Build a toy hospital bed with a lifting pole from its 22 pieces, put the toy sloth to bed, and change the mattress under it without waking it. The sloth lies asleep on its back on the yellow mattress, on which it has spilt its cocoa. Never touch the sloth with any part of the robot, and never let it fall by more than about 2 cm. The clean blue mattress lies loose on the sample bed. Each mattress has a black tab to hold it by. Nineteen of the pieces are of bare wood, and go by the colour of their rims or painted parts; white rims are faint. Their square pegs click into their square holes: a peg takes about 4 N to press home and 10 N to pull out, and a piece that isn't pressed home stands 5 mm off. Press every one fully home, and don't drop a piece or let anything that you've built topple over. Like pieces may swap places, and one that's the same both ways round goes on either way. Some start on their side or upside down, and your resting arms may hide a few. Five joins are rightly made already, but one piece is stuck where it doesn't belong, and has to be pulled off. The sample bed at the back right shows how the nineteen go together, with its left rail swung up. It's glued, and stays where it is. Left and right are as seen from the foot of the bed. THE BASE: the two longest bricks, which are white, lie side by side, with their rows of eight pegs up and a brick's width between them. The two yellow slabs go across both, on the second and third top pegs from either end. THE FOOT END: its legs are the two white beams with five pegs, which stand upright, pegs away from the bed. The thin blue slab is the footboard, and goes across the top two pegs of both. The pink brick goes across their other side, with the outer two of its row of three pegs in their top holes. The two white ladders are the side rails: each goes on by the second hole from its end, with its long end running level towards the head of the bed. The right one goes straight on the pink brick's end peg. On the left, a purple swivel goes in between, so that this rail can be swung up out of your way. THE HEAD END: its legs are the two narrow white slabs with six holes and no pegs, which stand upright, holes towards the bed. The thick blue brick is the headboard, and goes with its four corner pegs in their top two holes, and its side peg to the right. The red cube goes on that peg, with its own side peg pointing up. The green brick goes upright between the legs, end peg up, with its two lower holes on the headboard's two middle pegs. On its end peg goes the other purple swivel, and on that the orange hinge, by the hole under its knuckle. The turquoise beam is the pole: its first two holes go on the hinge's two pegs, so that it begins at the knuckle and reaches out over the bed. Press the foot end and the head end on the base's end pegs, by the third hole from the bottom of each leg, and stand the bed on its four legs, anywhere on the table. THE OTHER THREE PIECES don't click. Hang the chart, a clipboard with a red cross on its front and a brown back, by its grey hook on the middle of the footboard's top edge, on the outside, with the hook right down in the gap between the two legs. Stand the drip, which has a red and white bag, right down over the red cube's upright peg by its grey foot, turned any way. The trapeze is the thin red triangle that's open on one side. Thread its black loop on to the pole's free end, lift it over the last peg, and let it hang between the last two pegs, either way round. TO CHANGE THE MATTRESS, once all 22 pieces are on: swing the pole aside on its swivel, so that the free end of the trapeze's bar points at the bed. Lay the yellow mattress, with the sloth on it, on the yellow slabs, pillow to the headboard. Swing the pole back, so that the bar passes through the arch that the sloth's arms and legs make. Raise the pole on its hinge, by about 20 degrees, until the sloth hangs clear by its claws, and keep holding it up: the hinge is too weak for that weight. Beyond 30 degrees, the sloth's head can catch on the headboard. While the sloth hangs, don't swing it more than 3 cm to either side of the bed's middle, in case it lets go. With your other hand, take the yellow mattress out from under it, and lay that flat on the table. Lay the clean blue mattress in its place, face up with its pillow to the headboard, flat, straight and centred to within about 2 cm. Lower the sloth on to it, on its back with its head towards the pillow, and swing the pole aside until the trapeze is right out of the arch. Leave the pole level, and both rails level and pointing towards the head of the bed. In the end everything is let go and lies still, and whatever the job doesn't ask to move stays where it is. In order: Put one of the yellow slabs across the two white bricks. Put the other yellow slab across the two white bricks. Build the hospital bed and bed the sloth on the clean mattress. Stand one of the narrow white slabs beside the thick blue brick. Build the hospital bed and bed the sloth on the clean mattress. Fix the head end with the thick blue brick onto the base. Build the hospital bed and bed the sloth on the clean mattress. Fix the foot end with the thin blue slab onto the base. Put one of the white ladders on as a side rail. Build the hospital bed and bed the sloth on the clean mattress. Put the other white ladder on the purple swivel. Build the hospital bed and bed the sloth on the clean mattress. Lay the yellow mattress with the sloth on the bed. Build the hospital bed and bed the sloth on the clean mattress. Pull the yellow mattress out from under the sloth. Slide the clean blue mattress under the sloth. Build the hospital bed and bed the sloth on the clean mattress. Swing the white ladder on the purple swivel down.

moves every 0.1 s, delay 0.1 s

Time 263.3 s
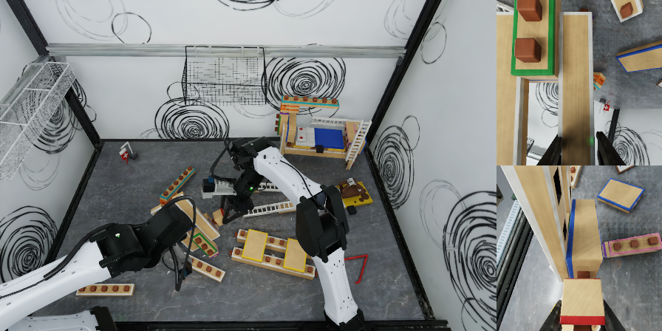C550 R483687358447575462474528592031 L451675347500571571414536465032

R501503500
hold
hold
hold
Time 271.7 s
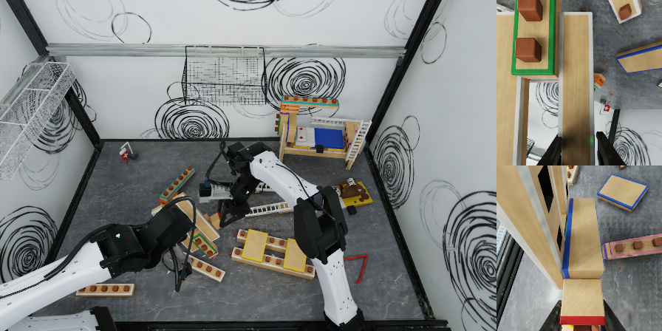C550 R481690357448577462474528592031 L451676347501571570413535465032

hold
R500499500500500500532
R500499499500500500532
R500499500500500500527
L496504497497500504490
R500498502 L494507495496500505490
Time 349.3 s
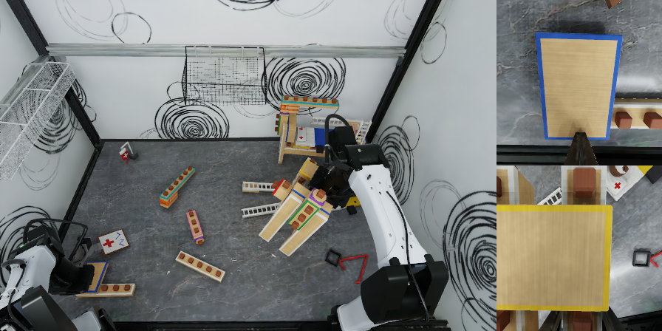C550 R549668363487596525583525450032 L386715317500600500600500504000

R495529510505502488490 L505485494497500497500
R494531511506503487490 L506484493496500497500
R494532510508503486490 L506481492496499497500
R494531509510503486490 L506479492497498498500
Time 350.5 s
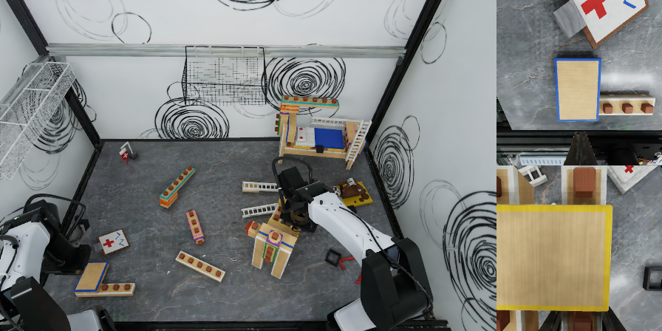C550 R540699361512595529589502455032 L386703325501600496600499501007

R504505504506502496490 L500510503497498500540
R504504504506502496490 L500510502497498500540
R504503503505502496490 L500510500496499500538
R504503503505502496490 L501511498496499500519
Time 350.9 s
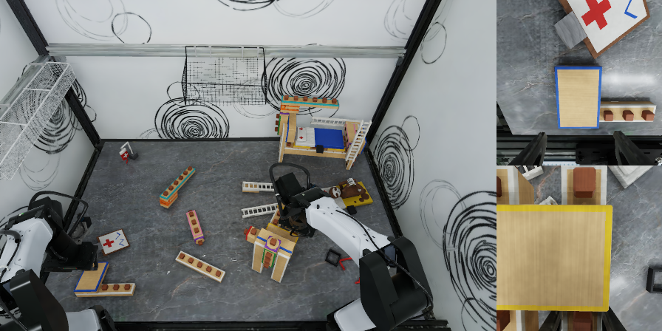C550 R540702360514594530590501456032 L386704327500600496600500501073

R504504502504502497490 L502512496496499500500
R505506502503502497490 L502514494496499499500
R506504502503502497490 L503514492495498499500
R505502503503502497490 L503512492495498499500
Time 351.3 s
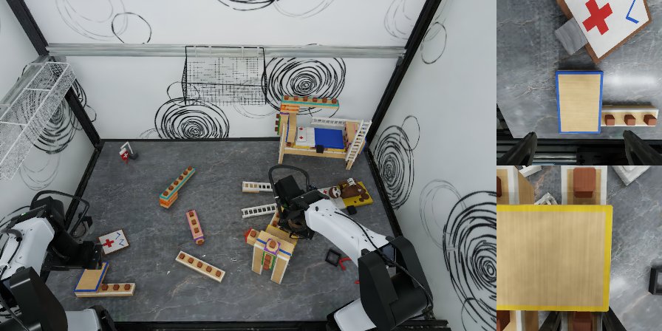C550 R540704359514594531590501456032 L386705328499600497600501501084

R505501503503502497490 L503510492495498499500
R505501503503502497490 L503509492495499499500
R505501503503502497490 L503509492495499499500
R505501503503502497490 L503509492495499499500
R505501503503502497490 L503509492495499499500
R505501503503502497490 L503509492495499499500
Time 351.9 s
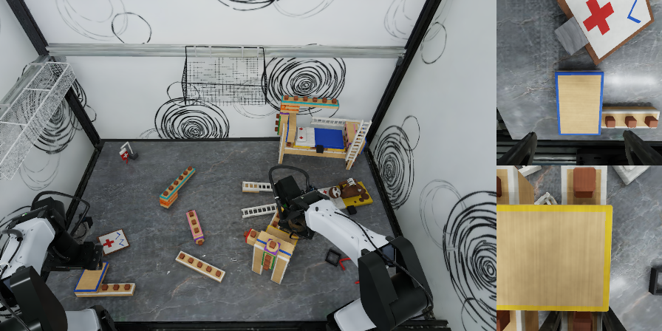C550 R540704359514594531590501456032 L386706328499600497600501501084

R505501503503502497490 L503509492495499499500
R504501503503501497490 L503507493496499499500
R503500503502501497490 L502504496
R503499503502500497490 L501501498
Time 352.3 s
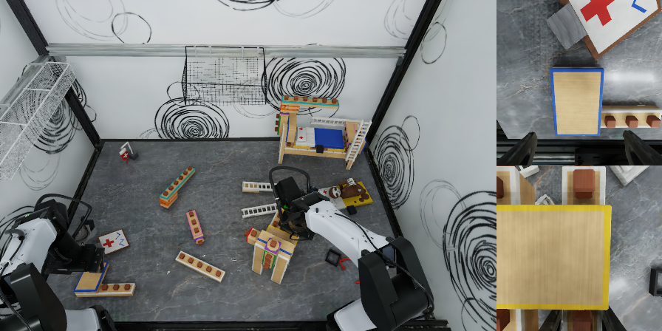C550 R541704359515594532589501455032 L386708327500600493600500501084

R503499502
R503499502
R503499502
R503499502
R503499502
R503499502
R503499502
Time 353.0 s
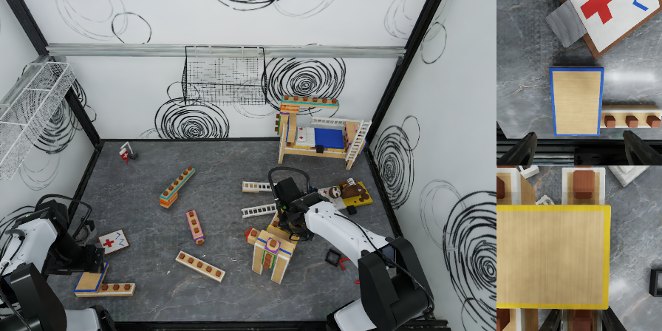C550 R541704360515593532589501455032 L387708326500600493600500502084

R503499502
R503499502
R503499502
R502499502
R502499502
R502499502
R502499502
R502499502 L499508500494499500500
R502499501 L497516501487498501500
L498520504486499501500
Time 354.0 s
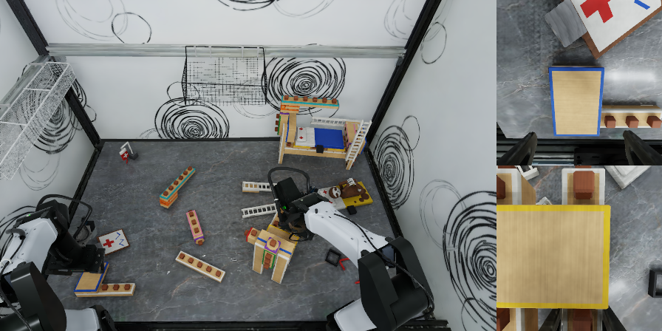C550 R541704360516593533589501454032 L387709326501599490600500502084

L496517508489499502500
L494512511497499503500
L493509511501499503500
L494509509502499502500
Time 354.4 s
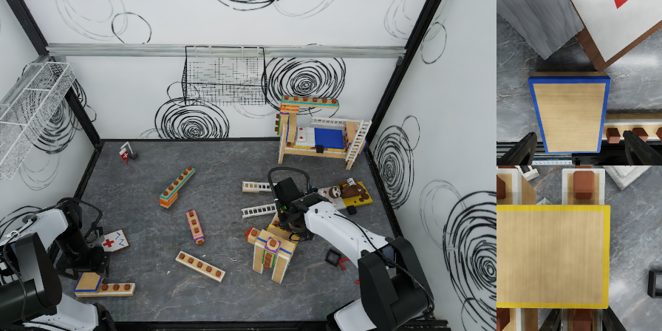C550 R541704360517593533589500454032 L388716326501597476600499502084

L496508506
L498509502
L499509499
L499509498
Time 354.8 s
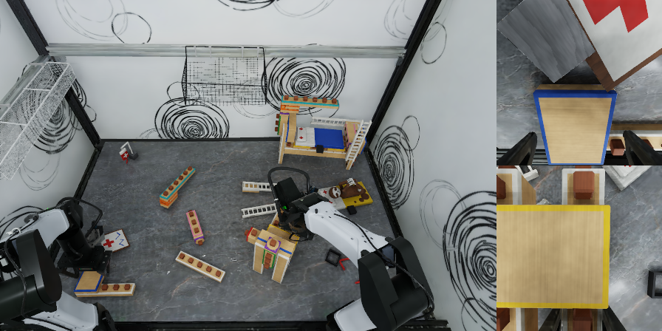C550 R541704360517593533589500454032 L387718327500597478600500502084

L499509498499500500500
L499508498
L498506499
L498504500
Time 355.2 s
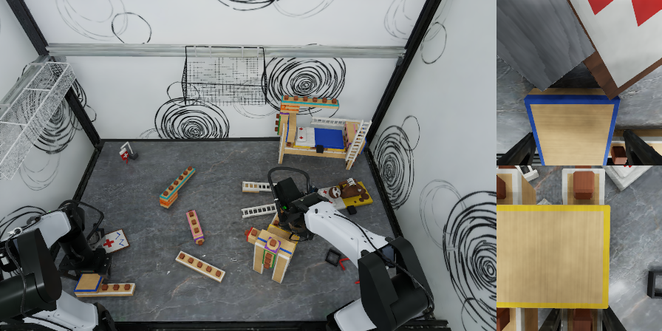C550 R541704360517593534589500455032 L387720326500597477600500502084

L498502501
L498502500
L498502500
L498502500
L499502500
L499502500
L499502499
L499502499
L499502499
L498501499
L498501500
L499501500
L499501500499500499460
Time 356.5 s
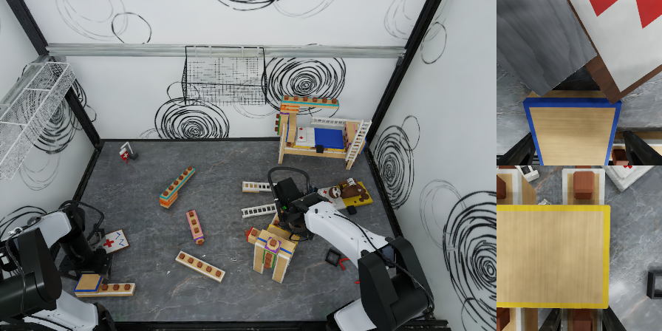C550 R541704360517593534589500455032 L387721326500597477600500502084

L499501500499500500460
L499501500499500499460
L500501501500500499460
L500501500500500499460
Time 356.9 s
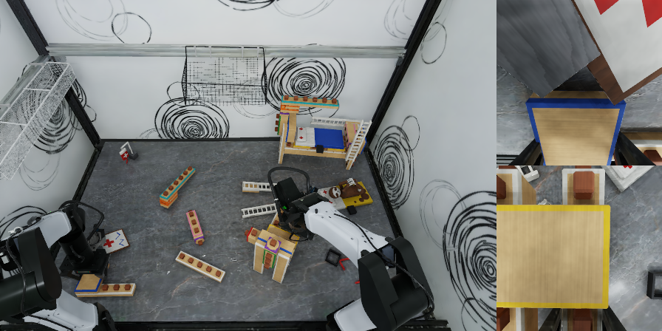C550 R541704360517593534589500455032 L387721326500597477600501502064

L500501501500500499460
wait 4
L501495498498500499490
L502489495497500498490
L502481494496500498490
L502473495497500498490
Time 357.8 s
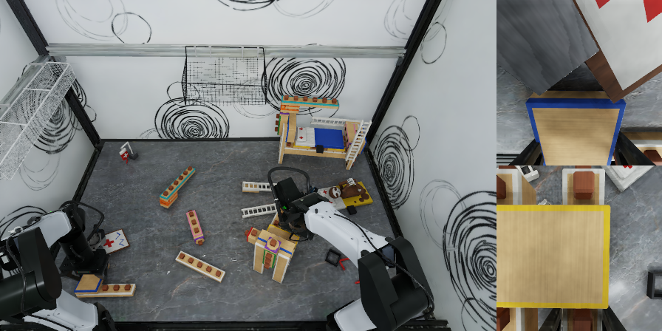C550 R541704360517593534589500455032 L387720325500597475600500502064

L503467500500499500490
L505463504502499501490
L516469514505501502490
L527476524508503503490
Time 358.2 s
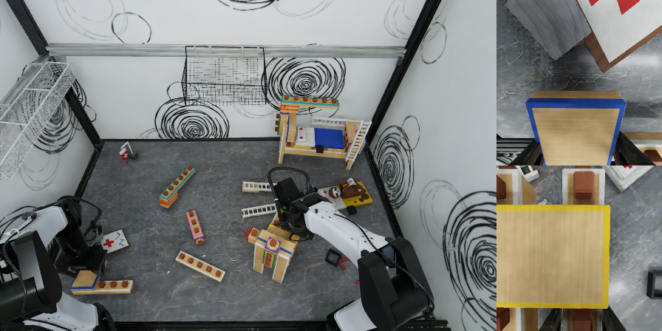C550 R541704360517593534589500455032 L387713327500597475600501502064

L541485528509506503490
L547488529510505502490
L554488528512506501490
L559488529514505500490
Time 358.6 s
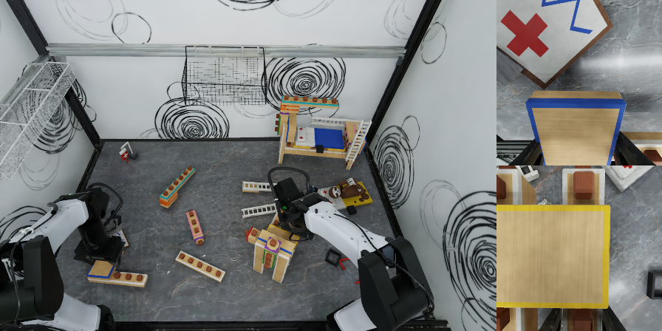C550 R541704360517593534589500455032 L400711334494598480599504489064

L565489524514506498490
L568489520514506496490
L570489512513506494490
L571490507512507493490
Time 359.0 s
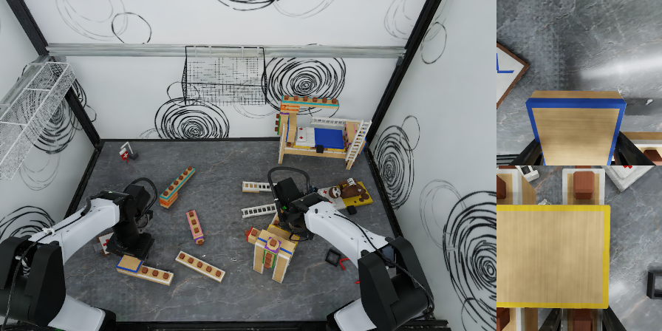C550 R541704360517593534589500455032 L421710338492599490597505475064

L568491500511507493490
L564492495509507492490
L555495493508506493490
L547498492506505493490
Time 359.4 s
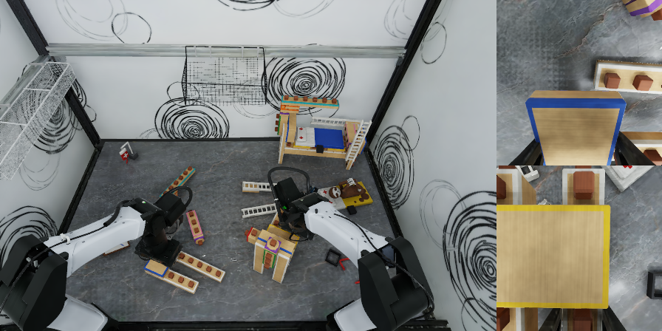C550 R541704360517593534589500455032 L441710335495600498592503462064

L531505497505502494490
L518511500503500496490
L508510502502499497490
L504506502
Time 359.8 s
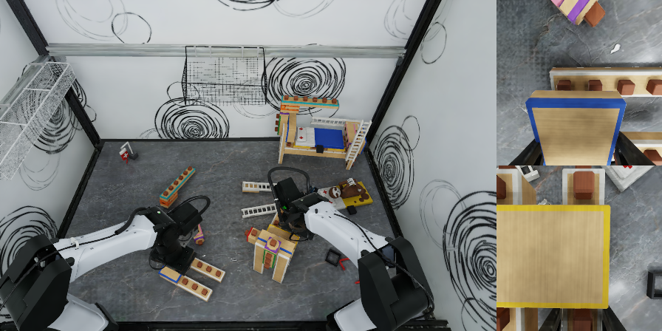C550 R541704360517593534589500455032 L450712333499600501590501457064

L504500503502499498490
L504498503502499498490
L503498502
L503498502
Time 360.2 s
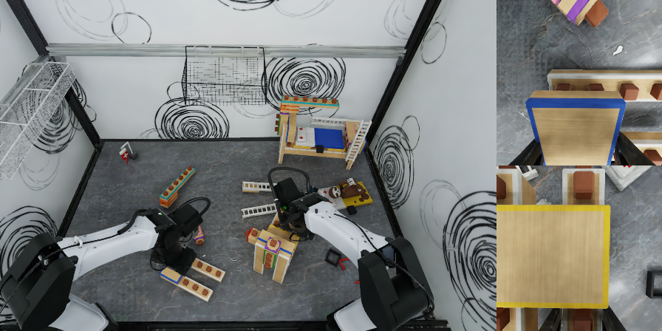C550 R541704360517593533589500455032 L450714333500600501590501457064

L503498502
L503499501
L502498501
L502498501
L502498501
L502499501
L502498501
L502499501
L502499501
L502499501
L502498501
L502499500
L502499500
L502499500
L501499500
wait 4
L502501500
L503503500500499499490
L503505500
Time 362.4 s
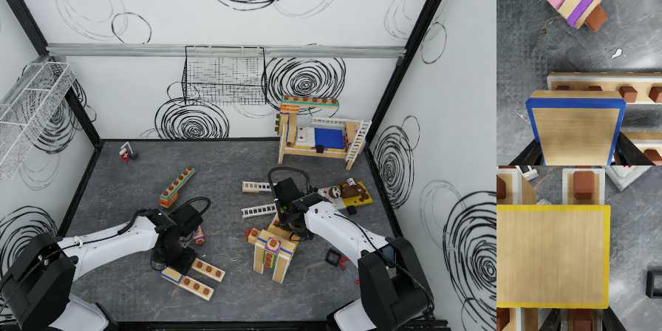C550 R541704360517593533589500455032 L451714333500600502591501458064

L502506501
L501507500
L500507500
L500506499499500501490
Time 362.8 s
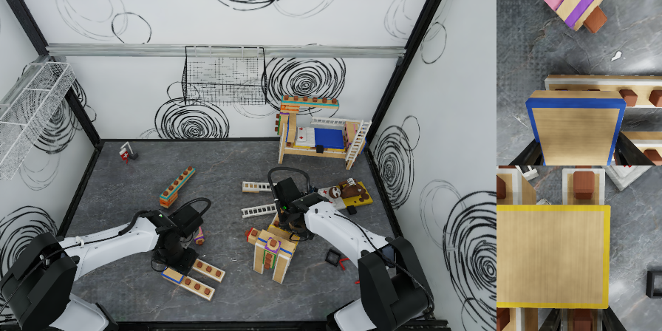C550 R541704360517593533589500455032 L451715333501600503591500459064

L500505500
L500504500
L500503500
L500503500
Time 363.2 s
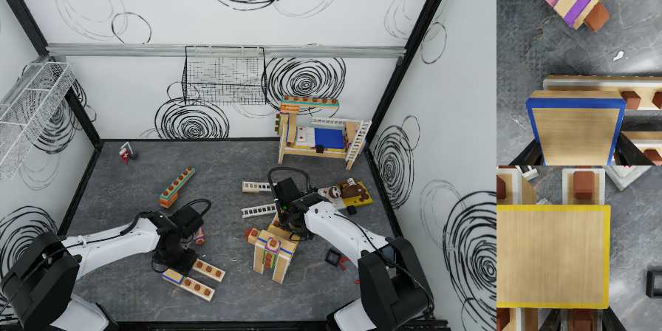C550 R541704360517593533589500455032 L451716333501600502591500459064

L500503500
L500503499
L500503499
L500503499
L500502499
L499502500
L499502500
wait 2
L500502500
L500504501
L500506500498500500490
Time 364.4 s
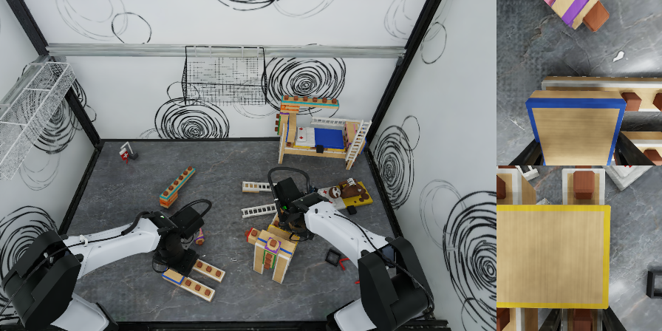C550 R541704360517593533589500455032 L451717333500600502591500459064

L500508499
L498508498498501501490
L497507497498501502490
L497506499
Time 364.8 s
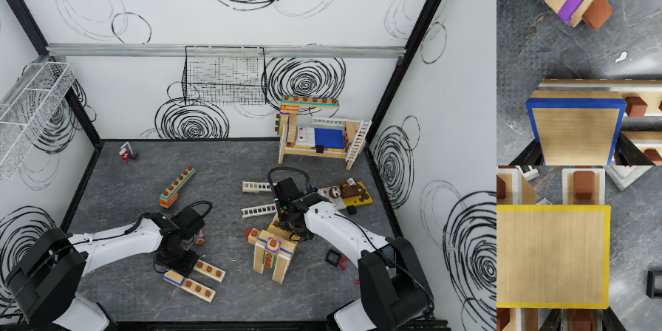C550 R541704360517593533589500455032 L451718333500600501591500459064

L498506501500500501490
L499505502
L502504502500501499490
L501503499
L500503497498501500490
L497502497
L495502496498500502490
L496501499
L497500501500501501490
L499500501
L501499501500501499490
L501498500
L499498500499500500490
L499498499
L499497500
L499497500
L499496500
L500500500
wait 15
L498502497
L497504495498500501490
L495506493497500502490
L493508490496500503490
L491510488495499504490
L490512486494499504490
L488513484493499505490
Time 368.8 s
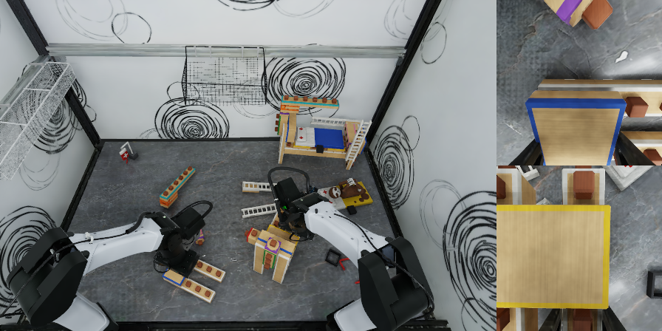C550 R541704360517593533589500455032 L451718333500600500591500458064

L486515481492499506490
L485516479491499507490
L483517477490499507490
L481517475489500508490
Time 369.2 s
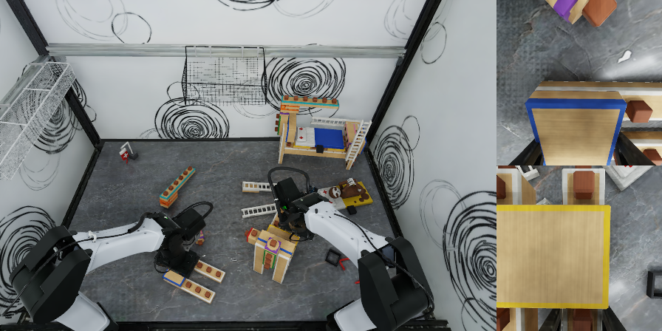C550 R541704360517593533589500455032 L451720333499600499591500459064

L480519473488500508490
L480519473488500508490
L480518473488500508490
L484515479491500506490
L488512484493500505490
L490509487495500504490
L490509487495500504490
L492508490496500503490
L494506492497500502490
L496505494498500501490
L497503496499500501490
L499502499500500500490
L500501501501500499490
L501500501
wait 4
L499495499500500500490
L496490496499500501490
L496482495499499502490
L495474495
L498464500500496501490
L501457504502494499490
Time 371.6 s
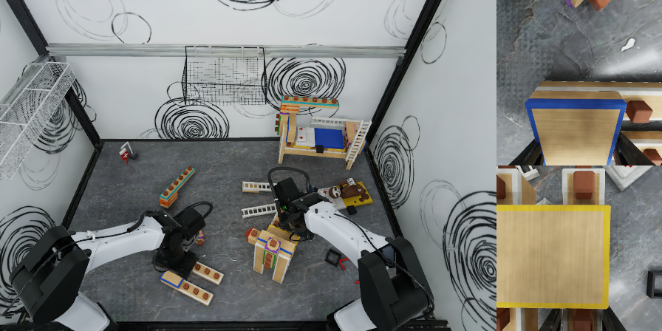C550 R541704360517593533589500455032 L450717331497600496591501458064

L507457517503485499490
L510462527503477499490
L512468537502470500490
L513477542500466501490
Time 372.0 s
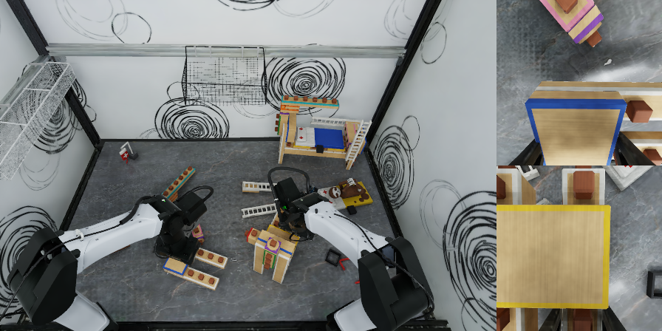C550 R541704360517593533589500455032 L454706338500600499595500470064

L512483546499463502490
L511484550500461501490
L509487552501463501490
L508490551501465500490
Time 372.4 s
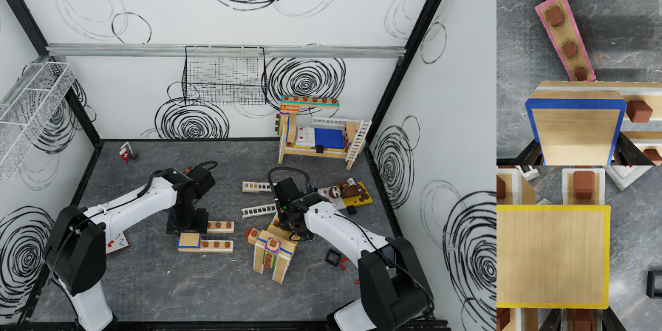C550 R541704360517593533589500455032 L460702355501600498600499503064

L505496545501470500490
L503501539501473500490
L500508523501482501490
L498512511500489501490
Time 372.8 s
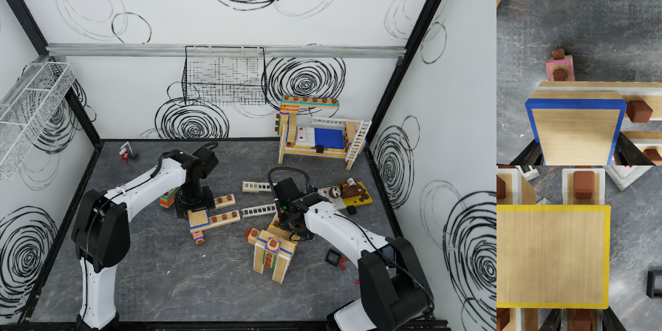C550 R541704360517593533589500455032 L462703370502600499595498530064

L498508503501494501490
L499503502502496501490
L499501502502496501490
L499499502502497501490
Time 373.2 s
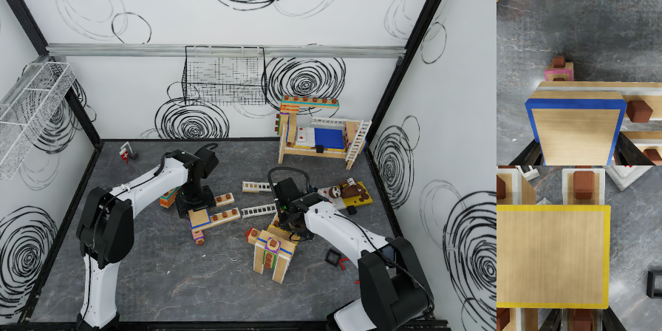C550 R541704360517593533589500455032 L462705371502600499594499535064

L498499501501497501490
L498499501501497501490
L498499501501497501490
L498499501501497502490
L498499501501498502490
L498499501501498502490
L498499501501498502490
L498499501502498501490
L498498501502498501490
L498498501
L498498501
L498498501
L498498501
L498498501
L498498501
L498498501
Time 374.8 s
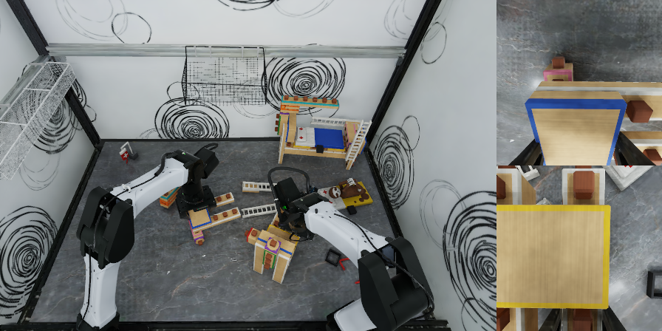C550 R541704360517593533589500455032 L462706371502600499593499536064

L498497501
L499496501
L499496501
L500496501
